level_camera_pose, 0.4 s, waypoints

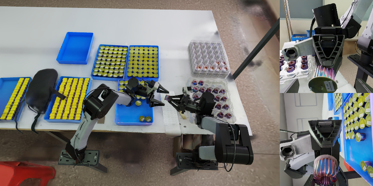R 164 773 413, -91 11 41, 8 99 -8, 30. L 136 778 425, 92 -8 -38, -38 -2 -93, 80. Camera 913, 0 86 51, 100 0 0
R541693353409511541508599492030 L534695356592492462462498407080

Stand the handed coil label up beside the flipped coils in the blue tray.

R540692352408509539508600494019 L535693356592491461461499408080
